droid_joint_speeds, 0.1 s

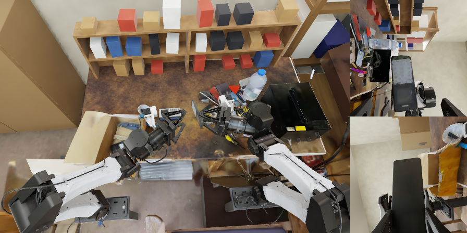R joints 16 60 28 24 -55 89, 248 -96 262, 32 95 -7, -11 -4 -99, 45. L joints -54 74 33 40 0 -90, 245 -23 268, 59 -81 -2, 1 -2 100, 93. Camera -86 19 914, 47 -3 -88, -7 -100 -1

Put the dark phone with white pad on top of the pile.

[0.00, 0.02, -0.10, 0.16, 0.04, -0.01, 0.65, 0.00, 0.00, 0.00, 0.00, 0.00, 0.00, 0.01]
